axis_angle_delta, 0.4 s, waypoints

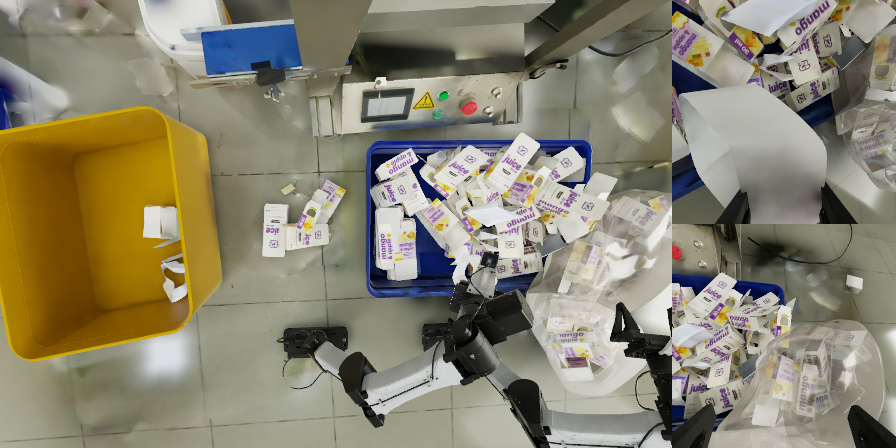R 218 -459 415, 75 -18 -64, -6 -98 20, 95. L 237 -161 304, 11 -50 -86, -21 -86 47, 46. Camera 476 221 1063, -11 -6 -99, 0 -100 6

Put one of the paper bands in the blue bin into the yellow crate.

right position: 0.0 0.0 0.1; rotation: -0.62 0.75 0.25 0.4
left position: -0.1 0.0 1.7; rotation: -0.64 -0.74 -0.23 3.6; gripper: 4.4
